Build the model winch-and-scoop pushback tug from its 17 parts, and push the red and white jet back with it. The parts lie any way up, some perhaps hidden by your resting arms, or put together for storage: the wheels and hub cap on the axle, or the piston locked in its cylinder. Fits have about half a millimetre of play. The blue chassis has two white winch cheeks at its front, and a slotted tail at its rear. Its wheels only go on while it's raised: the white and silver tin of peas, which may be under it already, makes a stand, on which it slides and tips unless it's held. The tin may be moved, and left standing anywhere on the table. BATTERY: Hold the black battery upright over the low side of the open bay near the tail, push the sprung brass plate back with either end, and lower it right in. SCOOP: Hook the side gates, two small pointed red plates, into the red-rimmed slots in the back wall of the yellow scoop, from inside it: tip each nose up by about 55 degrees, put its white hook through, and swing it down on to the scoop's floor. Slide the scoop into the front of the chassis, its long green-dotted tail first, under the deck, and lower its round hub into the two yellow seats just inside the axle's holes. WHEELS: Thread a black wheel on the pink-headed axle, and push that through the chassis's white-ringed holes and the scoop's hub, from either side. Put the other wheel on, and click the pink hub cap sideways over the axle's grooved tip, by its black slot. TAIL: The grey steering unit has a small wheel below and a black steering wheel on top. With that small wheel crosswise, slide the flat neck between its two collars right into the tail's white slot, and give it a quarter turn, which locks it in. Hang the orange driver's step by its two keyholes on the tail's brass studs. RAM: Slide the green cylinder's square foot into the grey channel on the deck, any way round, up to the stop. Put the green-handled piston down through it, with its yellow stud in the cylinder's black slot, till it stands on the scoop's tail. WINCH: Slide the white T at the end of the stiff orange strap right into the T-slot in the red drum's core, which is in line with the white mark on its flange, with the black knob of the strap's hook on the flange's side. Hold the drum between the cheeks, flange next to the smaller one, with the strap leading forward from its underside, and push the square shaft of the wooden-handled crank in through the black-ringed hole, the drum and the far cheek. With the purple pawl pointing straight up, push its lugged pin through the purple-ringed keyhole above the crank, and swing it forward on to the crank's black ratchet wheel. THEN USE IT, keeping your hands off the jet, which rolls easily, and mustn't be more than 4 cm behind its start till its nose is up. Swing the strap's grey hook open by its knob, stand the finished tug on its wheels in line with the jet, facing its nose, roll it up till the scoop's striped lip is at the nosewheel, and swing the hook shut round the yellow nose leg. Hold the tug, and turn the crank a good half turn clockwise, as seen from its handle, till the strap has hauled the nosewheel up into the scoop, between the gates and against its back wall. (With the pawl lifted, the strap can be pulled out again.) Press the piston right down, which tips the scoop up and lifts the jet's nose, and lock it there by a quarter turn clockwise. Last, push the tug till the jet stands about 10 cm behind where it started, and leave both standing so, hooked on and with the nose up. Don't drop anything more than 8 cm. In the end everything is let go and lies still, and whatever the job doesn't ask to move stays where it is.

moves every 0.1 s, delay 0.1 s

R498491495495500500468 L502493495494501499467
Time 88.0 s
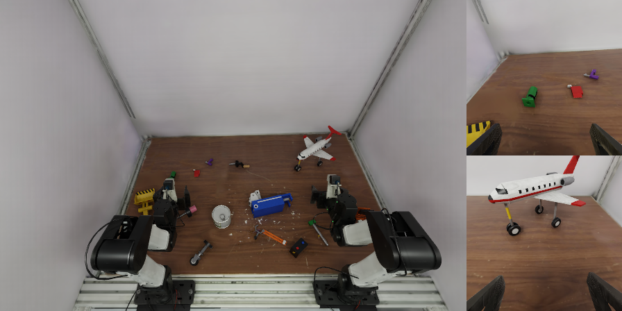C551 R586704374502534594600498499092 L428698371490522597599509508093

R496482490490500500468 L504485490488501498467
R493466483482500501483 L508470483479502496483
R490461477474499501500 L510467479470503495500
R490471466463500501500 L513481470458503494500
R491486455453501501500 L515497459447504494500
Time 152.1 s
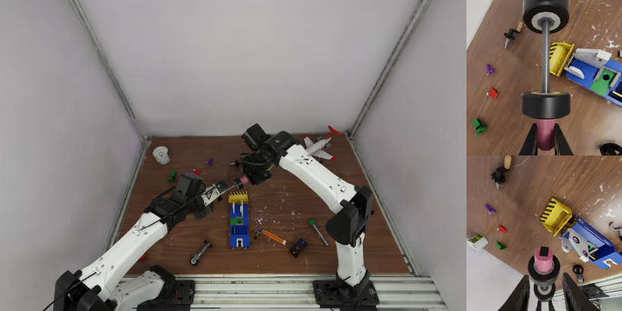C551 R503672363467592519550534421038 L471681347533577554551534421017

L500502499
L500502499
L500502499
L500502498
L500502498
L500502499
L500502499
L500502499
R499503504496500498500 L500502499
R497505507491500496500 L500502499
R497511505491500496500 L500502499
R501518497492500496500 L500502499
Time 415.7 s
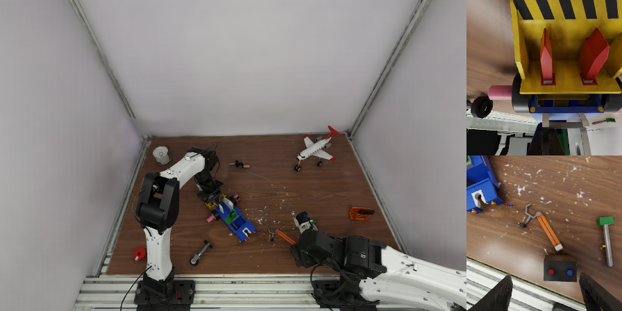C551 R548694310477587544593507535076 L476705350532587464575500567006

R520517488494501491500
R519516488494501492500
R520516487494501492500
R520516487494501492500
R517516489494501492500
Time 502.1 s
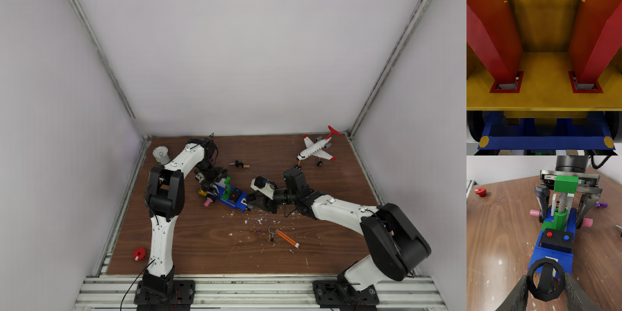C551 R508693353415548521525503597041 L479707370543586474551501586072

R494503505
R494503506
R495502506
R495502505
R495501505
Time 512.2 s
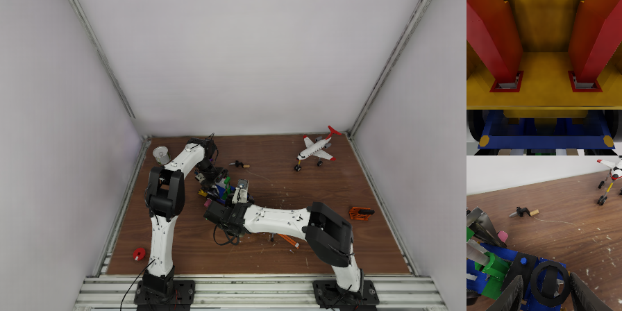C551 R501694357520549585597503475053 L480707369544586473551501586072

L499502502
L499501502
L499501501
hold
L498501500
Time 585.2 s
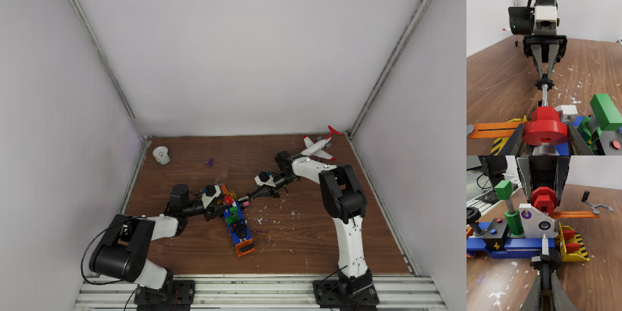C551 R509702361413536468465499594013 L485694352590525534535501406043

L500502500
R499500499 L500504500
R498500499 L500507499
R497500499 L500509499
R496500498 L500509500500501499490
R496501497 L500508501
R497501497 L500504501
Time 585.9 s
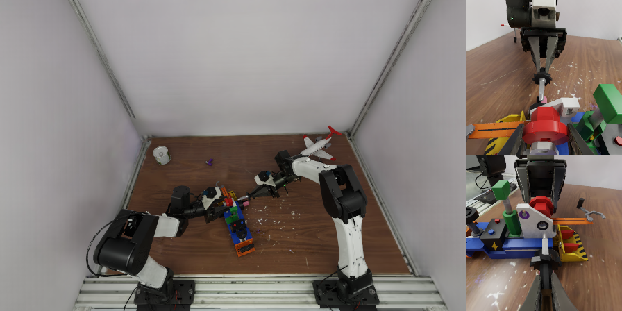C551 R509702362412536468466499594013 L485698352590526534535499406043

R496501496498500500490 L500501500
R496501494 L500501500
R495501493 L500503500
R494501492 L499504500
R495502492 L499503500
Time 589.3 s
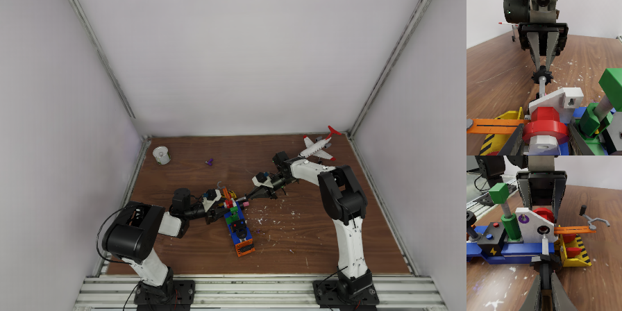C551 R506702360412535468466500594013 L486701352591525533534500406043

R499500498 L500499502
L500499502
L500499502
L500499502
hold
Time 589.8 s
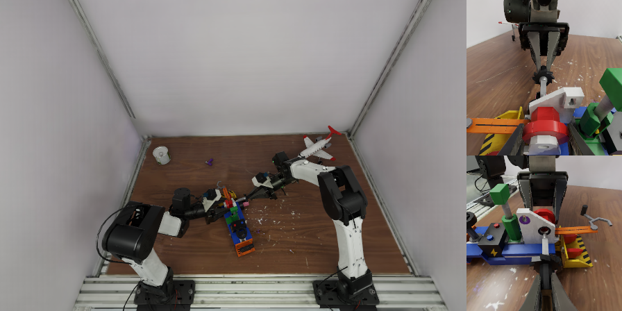C551 R506702360412535468466500594013 L485701352591525533534499406043

hold
hold
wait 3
R499500500
R498500500 L500499501501500499490
R496500499
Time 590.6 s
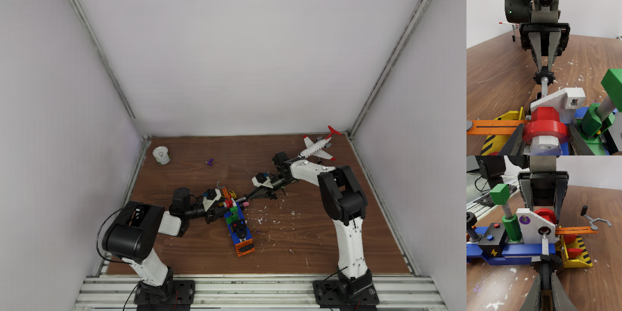C551 R506702360412535468466500594013 L485701352591525533534499406043

R495500499
R494500499
R494500500
R495500500
R495500500
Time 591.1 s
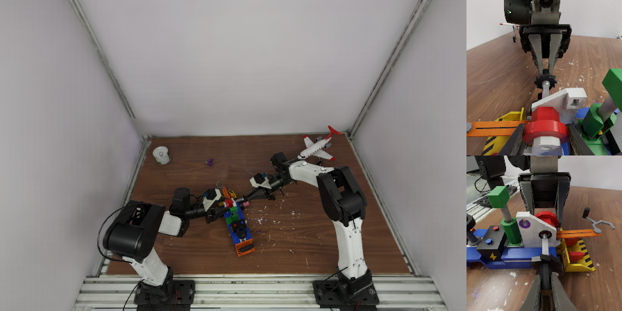C551 R504702359412535468466501594013 L485701352591524533534500406043

R496500500
R496500500
R496501501
R495501500
R495501499
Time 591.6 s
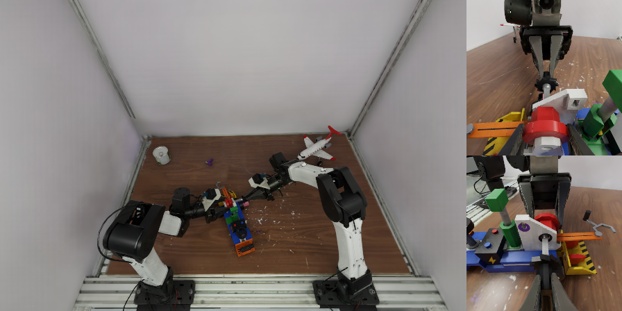C551 R503702359412535468466501594013 L485701353591524533534500406043

R495501499
R495501499
R495501499
R496501499
R496501499
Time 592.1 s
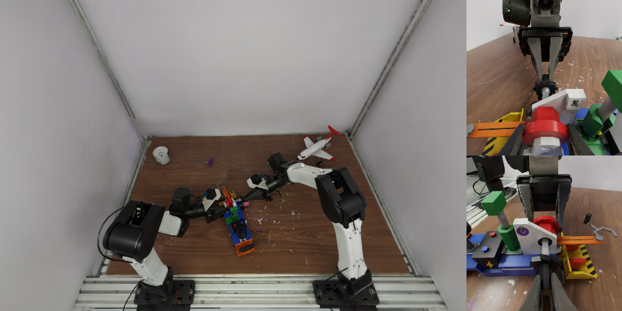C551 R501702358412535468466501594013 L485701352591524533534500406043

R496501499
R496501500
R496501500
R496501499
R495501499
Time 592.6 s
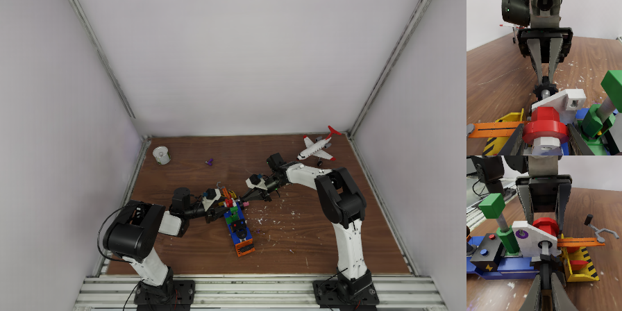C551 R500702358412534468466502594013 L485701352591524533534500406043

R495501499
R495501499
R496501499
R498501500
hold
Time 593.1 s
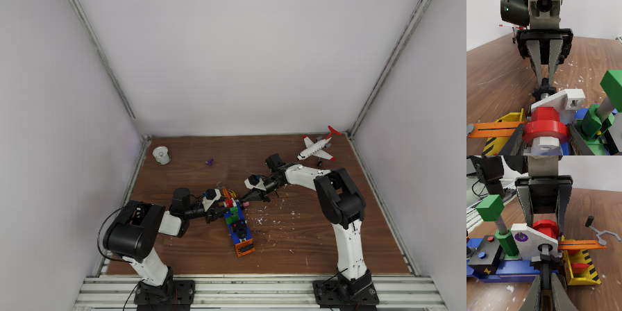C551 R499702357412534467466502594013 L485701352591524533534500406043

hold
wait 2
R498501500
R497501500
R496501500
R495501499501500500490
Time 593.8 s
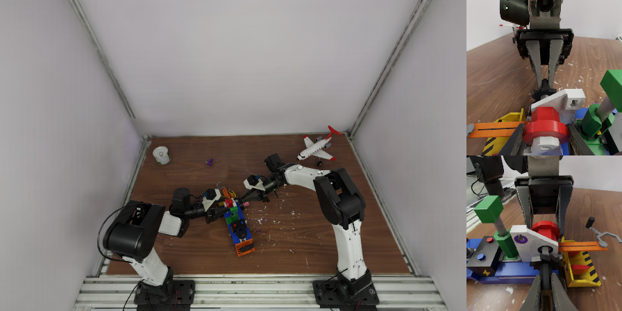C551 R498702357412535467466501594013 L485701352591524533534500406043

R495501499
R495501499
R495501499
R496501499
R496501499
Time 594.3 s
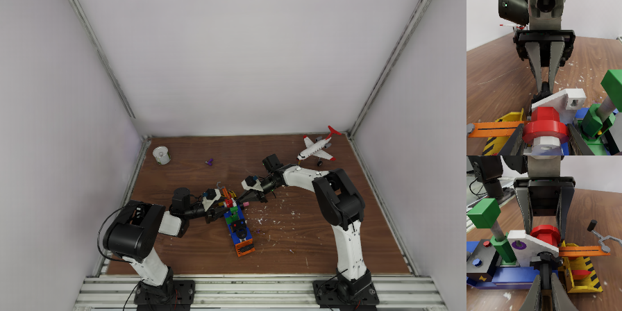C551 R496702356412535468465500594013 L485701352591524533534500406043

R496501499
R495501499
R494501499
R494501499
R494501498
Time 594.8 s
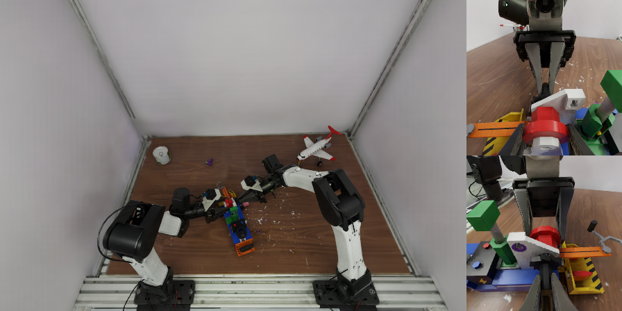C551 R495702356412535468466502594013 L485701352591524533534501406043

R494501498
R496501499
R497501499
R498501499
R498501499
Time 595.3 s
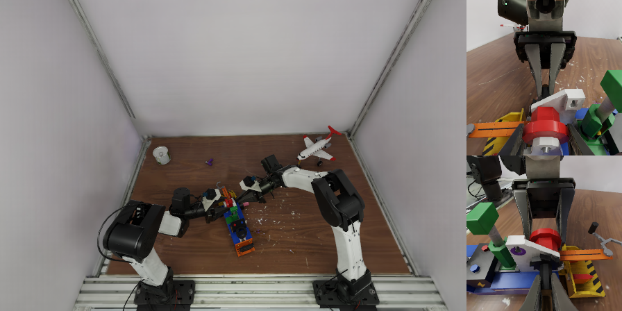C551 R495702356412535468466501594013 L485701353591524533534501406043

R498501499
R498501499
R498501500
R498501500
R498501500
R498501500
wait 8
R500501500
R501501501
R501501501499500500514 L500500500500500500514
R501501501499500500514 L500500500500500500514
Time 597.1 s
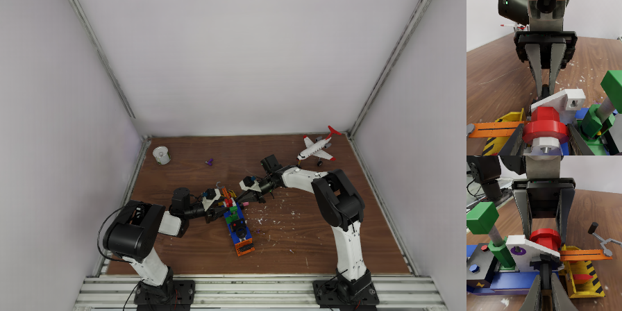C551 R494702356412535468466500594013 L485701353591524534534500406045

R502501501499500500511 L500500500500500500510
R507502506 L500498501
R509502509499503500500 L500498501
R509502508 L500498501
R507502506 L500498501
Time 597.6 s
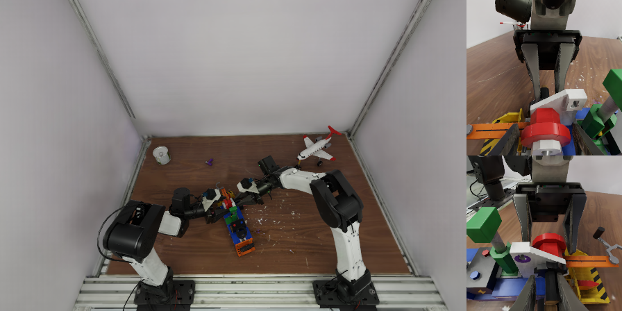C551 R492702354413535467464500593025 L485701352591525533534499406056

R506502505 L500498501
R503502501 L501498501
R501502499 L501498501
R500502498 L500498501
R500502498
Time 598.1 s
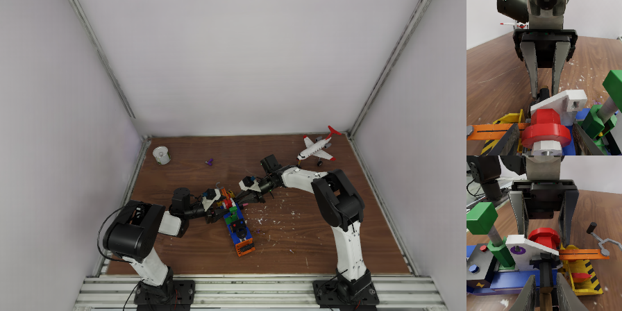C551 R494702356412535468466500594025 L485701353591524533534500406056

R500501498
R500501498
R500501498
R500501498
R500501498
R500501498
hold
R509498502 L493498497
R517495505 L485496495
R526490512500504500500 L476487491
R532484519501509501500 L471478486
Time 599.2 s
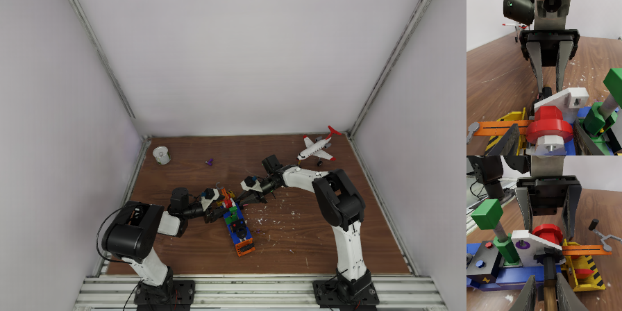C551 R497702356412535468466502594025 L483700353591524535536500407056

R529480524502519501500 L478463488499501501492
R525475524503527502500 L487456489496502501492
R518468531506534503500 L492467506490499505484
R514463543509540503500 L491482522485495508484
R513462552510544504500 L486511541478489512484
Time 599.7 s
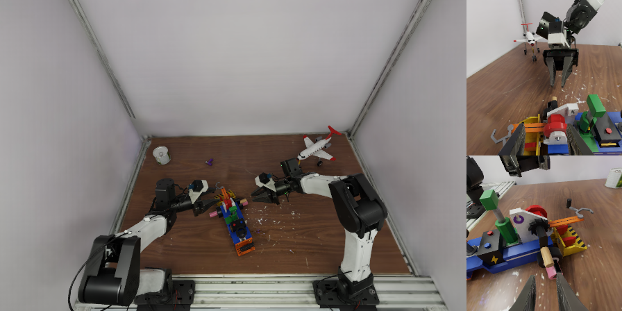C551 R509702360407536489492509599025 L476682355590523538537507407039

R516462555510547504500 L482531553475484516490
R519460556510549504500 L478542561473480519495
R521458555510550504500 L476541564475479520500
R520458550510545505500 L476536564477479521500
R517460542510539505500 L476535563478479521500
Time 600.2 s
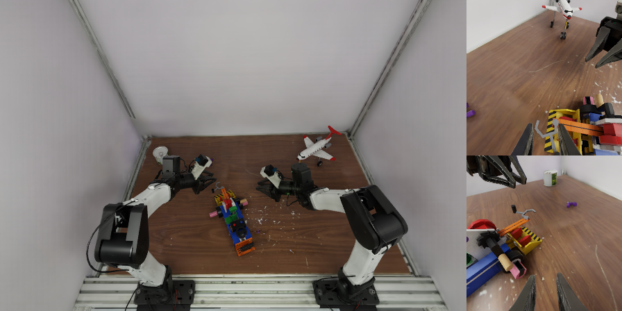C551 R516697374417538540546505589025 L469690383573551545556492418026

R514466532509528505500 L476537562477478521500
R511471523509519504500 L477538559476479521500
R508473517509513504500 L478538556475479520500
R505473512509509503500 L477538554475479520500
R503473510509507503500 L479534540476481518500
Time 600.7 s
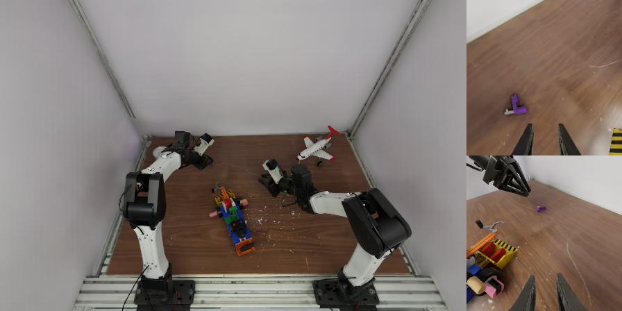C551 R518695380426538556562505578025 L463699411550573547574492434026

R502473509509505503500 L481532527478483516500
R501475507509504503500 L486525504481488511500
R501483505506502502500 L490518490485493508500
R500492503503501501500 L494513483489496505500
L497508487493498503500
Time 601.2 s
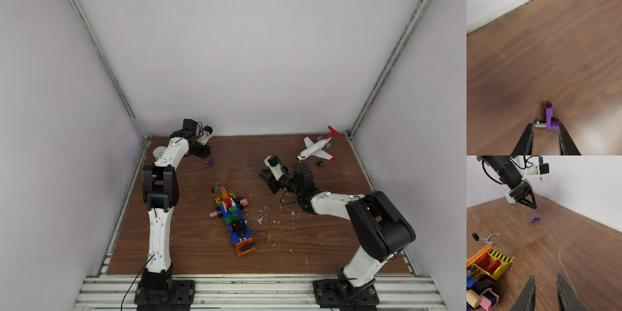C551 R519689382428531562566501575025 L457707423532586541585494447026

L499506492495498502500
L500505493495499501500
L500504494496499501500
L501503497
L500503499
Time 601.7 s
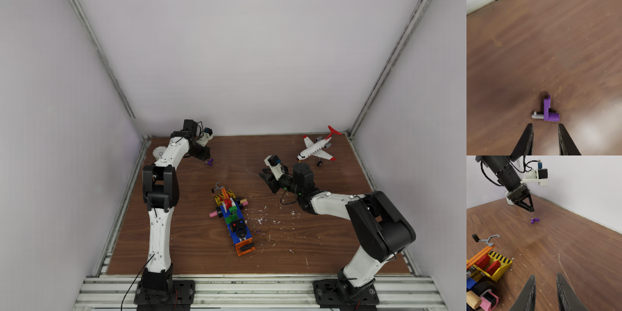C551 R519688382428531562566500575025 L457708421529588537586493449026

hold
hold
hold
hold
L500499501
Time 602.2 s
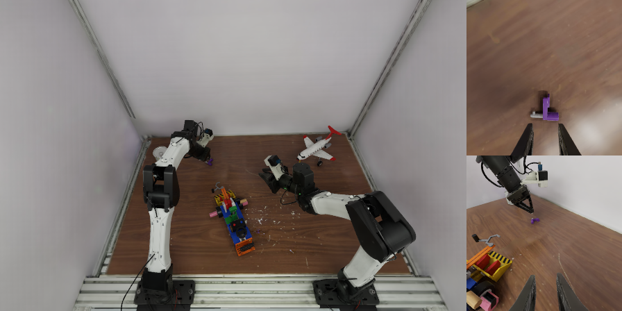C551 R519688382428531562566500575025 L457709420529589536586492449026

L500498501
L500498501
L500498501
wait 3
L504508504
L507514507501501499500
L508518509
L509519509
L509515508
L508509508
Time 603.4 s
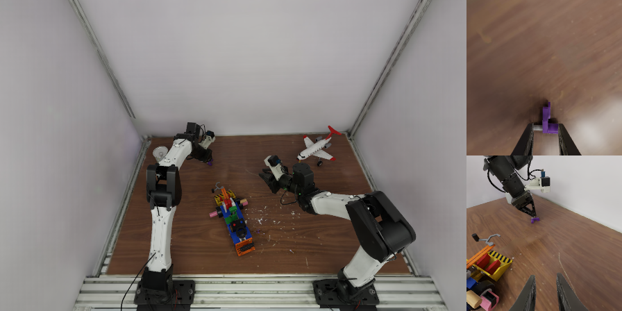C551 R519689382428531562566501575025 L459715422529589535585492448026

L506506508
L505506508
L505507507
L505509506
L505508505
